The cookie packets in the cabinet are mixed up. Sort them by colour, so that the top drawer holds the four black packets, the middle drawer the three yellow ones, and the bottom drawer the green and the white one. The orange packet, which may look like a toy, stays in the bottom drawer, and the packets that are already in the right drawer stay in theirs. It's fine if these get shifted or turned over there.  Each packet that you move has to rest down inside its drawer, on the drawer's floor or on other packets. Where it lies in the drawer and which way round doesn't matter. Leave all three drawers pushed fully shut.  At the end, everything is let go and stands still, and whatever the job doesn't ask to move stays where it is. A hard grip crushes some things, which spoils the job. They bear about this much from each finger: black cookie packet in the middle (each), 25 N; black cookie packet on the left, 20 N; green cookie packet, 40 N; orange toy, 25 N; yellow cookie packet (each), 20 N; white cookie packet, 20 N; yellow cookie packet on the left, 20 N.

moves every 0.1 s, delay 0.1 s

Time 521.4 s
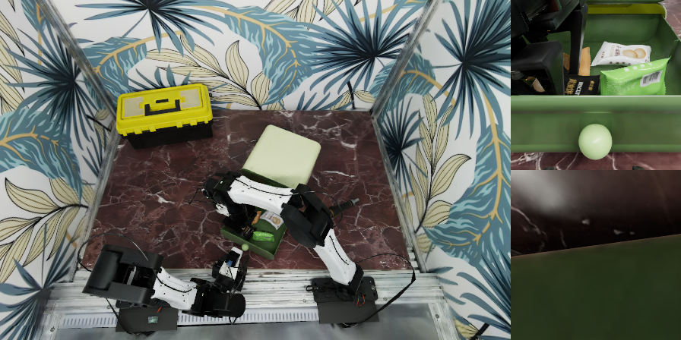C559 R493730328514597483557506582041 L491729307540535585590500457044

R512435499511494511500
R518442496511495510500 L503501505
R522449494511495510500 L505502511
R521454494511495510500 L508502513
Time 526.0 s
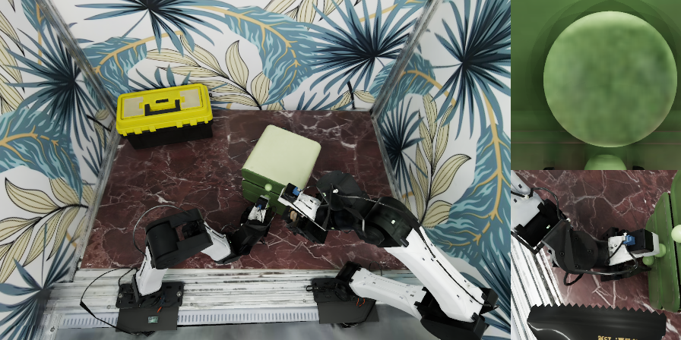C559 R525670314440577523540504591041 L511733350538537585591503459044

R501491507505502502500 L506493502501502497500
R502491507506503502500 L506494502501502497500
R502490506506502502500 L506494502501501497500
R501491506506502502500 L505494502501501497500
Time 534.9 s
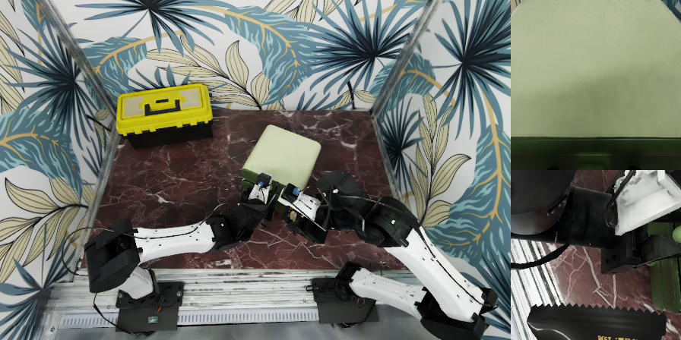C559 R525670314440577523540504591040 L512693350541533585590498457034

R501492508505503501500 L497506499499500503500
R502492508505503501500 L497506499499500503500
R502491508506503501500 L497506499499500503500
R502491507506503502500 L497506498499500503500
R502491507506503502500 L497506499499500503500
R502491508506503501500 L497506499499500503500
R501492508505503501500 L497506498499500503500
R502492508505503501500 L497506499499500503500
R502491507506503502500 L497506498499500503500
R502491507506503502500 L497506499499500503500
R502491507506503501500 L497506499499500503500
R502492508505503501500 L497506499499500503500
R502492508505503501500 L497506498499500503500
R502491508506503501500 L497506498499500503500
R502491507506503502500 L497506499499500503500
R502491507506503502500 L497506499499500503500
R502491508505503501500 L497506498499500503500
R501492508505503501500 L497506498499500503500
R502492508505503501500 L497506499499500503500
R502490507506503502500 L497506499499500503500
R502491507506503502500 L497505499499500503500
R502491507506503502500 L497506498499500503500
R502491508505503501500 L497505498499500503500
R502492508505503501500 L497505498499500503500
R502491508505503501500 L497505498499500503500
R502490507506503502500 L497505498499500503500
R502491506506502502500 L497505498
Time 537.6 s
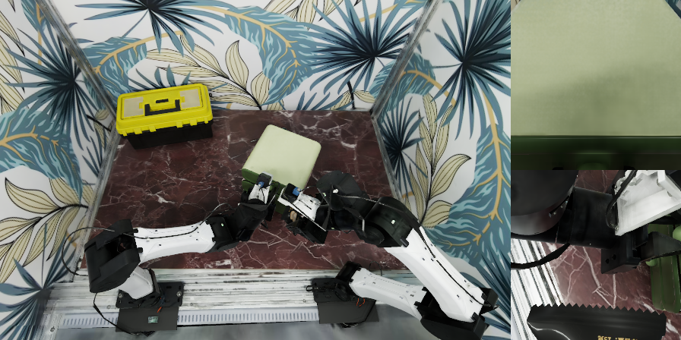C559 R525670314440577523540504591040 L512693350541534585590499457034

R502490507506503502500 L498504499
R502491508505503501500 L498503499500500502483
R501492508505503501500 L498502499500500502483
R502491507506503502500 L496502494500500502491
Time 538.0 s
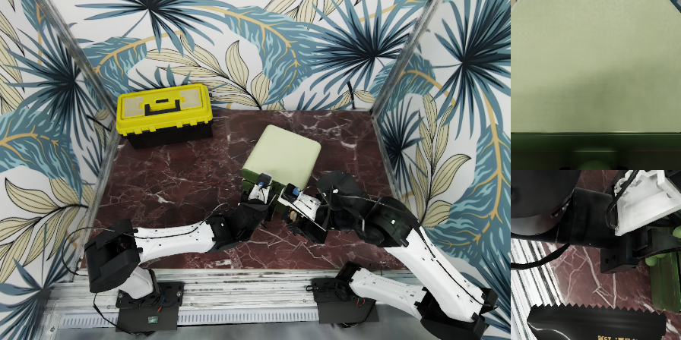C559 R525670314440577523540504591040 L512694350541535585590499457023

R502490507506503502500 L494502490500500502494
R502491507506503502500 L489503480500500502494
R502492508505503501500 L482503472500499502494
R502492508505503501500 L477504462500499502504
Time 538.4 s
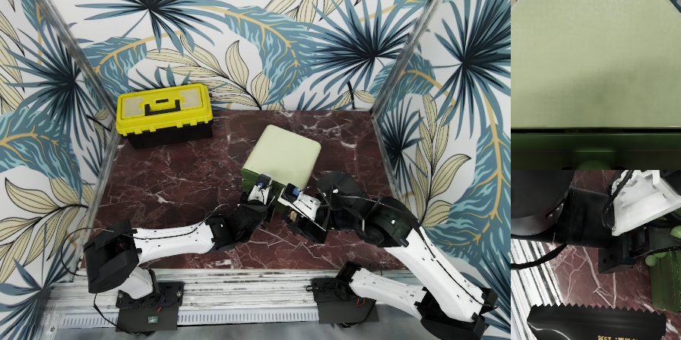C559 R525670314440577523540504591040 L511694347541535585590499457023

R502492508505503501500 L475504459
R502491507506503502500 L474503458
R502491507506502502500 L474503457
R502491507506503502500 L475503459
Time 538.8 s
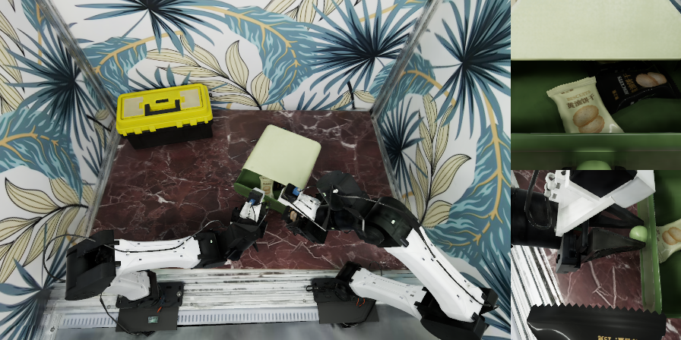C559 R525670314440577523540504591040 L505694334541535585590499457023

R501492507505503501500 L476503463
R501492507505502501500 L480502471
R502492508505503501500 L483502475
R502491507506503502500 L485502479
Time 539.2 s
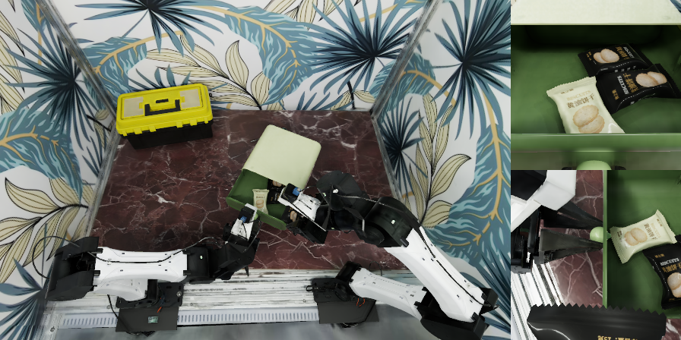C559 R525670314440577523540504591040 L500694324540535585590499457023

R502491507506502502500 L485502481
R502491507505503501500 L486502484
R501492508505503501500 L487501486
R501491507505502501500 L489501489
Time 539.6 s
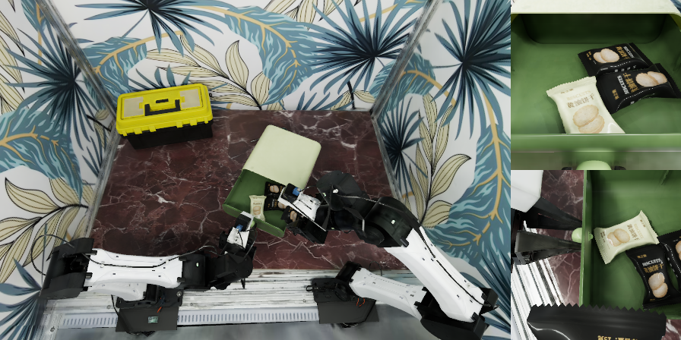C559 R525670314440577523540504591040 L498694319540535585591499457023

R502491507506503502500 L489501490
R502490507506503502500 L489501490
R502490507506503502500 L489501489
R502492508505503501500 L489501490
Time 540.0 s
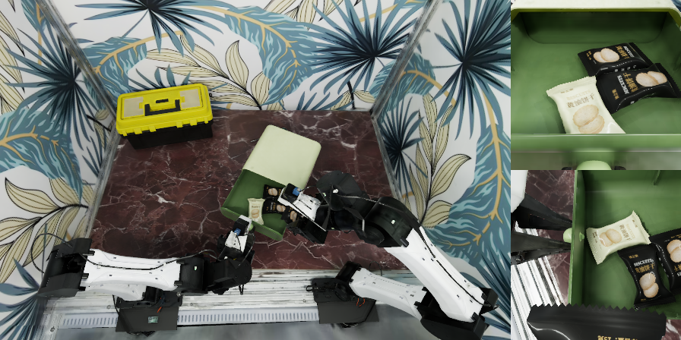C559 R525670314440577523540504591040 L497695317540535585591499458023

R502491508505503501500 L490501492
R502491507506503502500 L491501495
R502490507506503502500 L492501496
R502491507506503502500 L492501497
